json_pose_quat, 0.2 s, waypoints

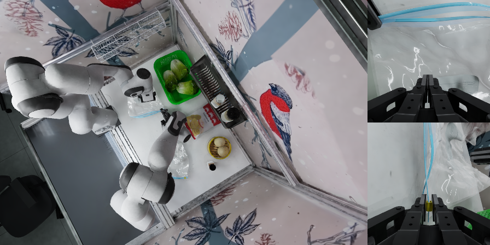R 385 136 36, -17 83 -53, 28 56 78, 8. L 340 256 92, -23 -6 -97, -93 30 20, 1. Camera 430 -113 1177, 4 8 -100, 86 -51 0
{"right": {"position": [0.385, 0.136, 0.036], "rotation": [0.141, -0.086, -0.871, -0.463], "gripper": 0.008}, "left": {"position": [0.340, 0.256, 0.092], "rotation": [0.111, 0.589, -0.800, -0.044], "gripper": 0.001}}

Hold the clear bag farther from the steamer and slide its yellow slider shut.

{"right": {"position": [0.385, 0.149, 0.036], "rotation": [0.143, -0.085, -0.863, -0.478], "gripper": 0.000}, "left": {"position": [0.355, 0.271, 0.094], "rotation": [0.112, 0.589, -0.800, -0.033], "gripper": 0.000}}
